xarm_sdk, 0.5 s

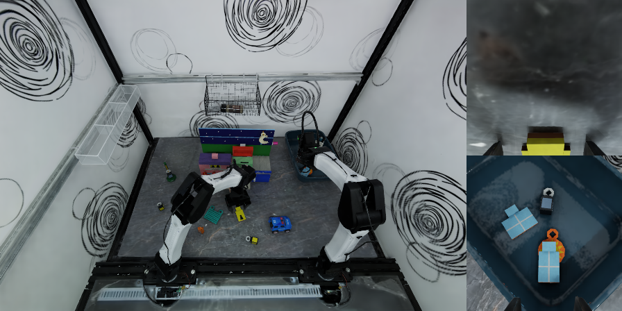R 445 -324 158, 51 -41 -76, -62 -78 0, 40. L 264 29 16, -17 -4 -98, 30 -95 -1, 59. Camera -128 55 890, 64 0 -77, -1 -100 0
right.set_servo_cartesian([444.6, -323.6, 157.6, 179.8, -40.4, -38.4])
right.set_gripper_position(378)
left.set_servo_cartesian([263.7, 29.3, 16.0, -179.4, 10.3, 17.5])
left.set_gripper_position(561)

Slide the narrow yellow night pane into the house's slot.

right.set_gripper_position(382)
left.set_servo_cartesian([270.2, 30.0, 14.4, -180.1, 9.6, 17.6])
left.set_gripper_position(572)
